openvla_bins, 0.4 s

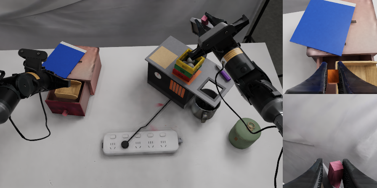R 164 -195 680, -38 -79 48, 81 -54 -24, 25. L -283 -53 811, 8 -18 98, 99 12 -5, 14. Camera 847, 0 -51 -86

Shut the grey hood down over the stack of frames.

113 151 134 139 172 96 63 128 133 137 129 129 128 0
